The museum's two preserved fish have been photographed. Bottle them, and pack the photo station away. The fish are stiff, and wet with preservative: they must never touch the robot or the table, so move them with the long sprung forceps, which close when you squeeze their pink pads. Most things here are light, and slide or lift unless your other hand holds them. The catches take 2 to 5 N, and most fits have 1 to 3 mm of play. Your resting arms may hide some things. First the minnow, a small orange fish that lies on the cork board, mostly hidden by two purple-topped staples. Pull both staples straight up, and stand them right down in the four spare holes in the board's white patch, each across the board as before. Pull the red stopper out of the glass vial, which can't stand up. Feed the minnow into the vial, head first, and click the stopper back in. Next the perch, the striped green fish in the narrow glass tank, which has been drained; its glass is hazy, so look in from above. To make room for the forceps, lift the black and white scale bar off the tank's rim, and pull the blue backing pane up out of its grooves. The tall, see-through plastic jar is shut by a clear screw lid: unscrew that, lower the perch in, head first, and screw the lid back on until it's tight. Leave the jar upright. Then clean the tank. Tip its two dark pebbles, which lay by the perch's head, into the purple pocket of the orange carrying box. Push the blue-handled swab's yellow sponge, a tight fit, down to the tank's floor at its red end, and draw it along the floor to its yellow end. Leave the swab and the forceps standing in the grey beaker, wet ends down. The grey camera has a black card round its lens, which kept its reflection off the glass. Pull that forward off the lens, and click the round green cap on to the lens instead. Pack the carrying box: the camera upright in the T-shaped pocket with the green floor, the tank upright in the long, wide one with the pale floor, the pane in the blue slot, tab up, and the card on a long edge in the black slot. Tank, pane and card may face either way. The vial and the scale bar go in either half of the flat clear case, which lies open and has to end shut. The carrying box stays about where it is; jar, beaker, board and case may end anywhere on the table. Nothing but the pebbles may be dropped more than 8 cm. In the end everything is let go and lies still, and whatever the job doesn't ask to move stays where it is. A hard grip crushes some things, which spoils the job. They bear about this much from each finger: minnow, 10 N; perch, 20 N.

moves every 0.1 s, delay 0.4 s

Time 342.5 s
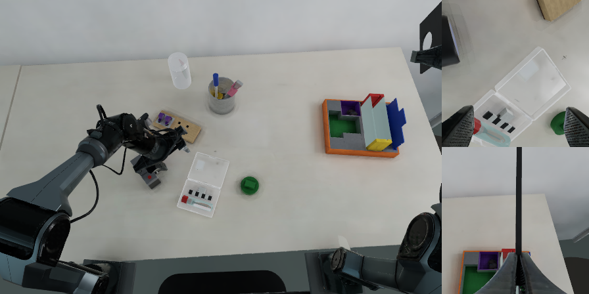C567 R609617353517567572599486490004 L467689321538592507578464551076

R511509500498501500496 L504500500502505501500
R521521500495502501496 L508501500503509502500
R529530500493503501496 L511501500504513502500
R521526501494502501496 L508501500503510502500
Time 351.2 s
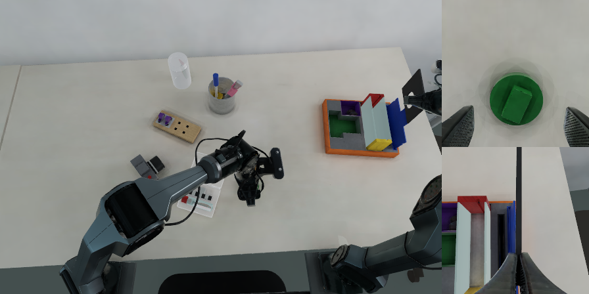C567 R631666352510586550599494490004 L518703309517599500506499400076

R489529492492499505496
R488530491491499505496
R490531490491499505496
R492532489491498505496
R493533489491498506496
R494534489490499506496
R492535489490499506496
R489536489490499506496
R488537489489499506496
R486538489489499506496
R488539488489499507496
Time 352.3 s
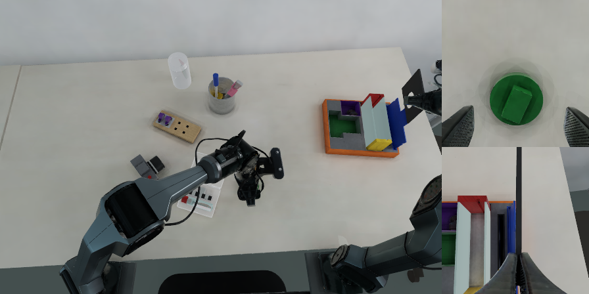C567 R631666352511586550599493490004 L518703309517599500506499400076

R490539487489499507496
R492540486489499507496
R493541486488499507496
R490542487488499507496
R488543487488499507496
R486544487488499508496
R485545486487499508496
R487545485487499508496
R489546485487499508496
R490547485487499508496
R492547484487499508496
R489548485487499508496
R486549485486499509496
R484550485486499509496
R483551484486499509496
R500500500500500500496
hold
R498507498
R498508498
R496510496496500502496
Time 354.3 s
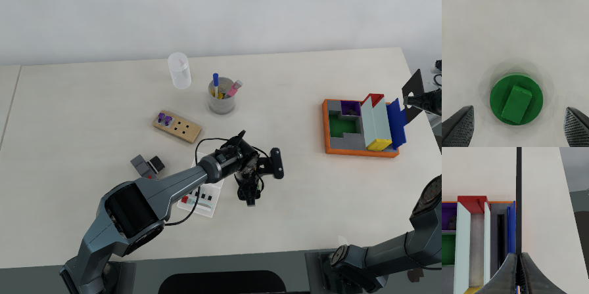C567 R631666352511586550599493490004 L518703309517599500506499400076

R495512494494500503496
R493518492493499504496
R492523490491499505496
R490527488489499506496
R489532486488499507496
R487536484486499508496
R486541482485498509496
R484545480483498510496
R483549478482498511496
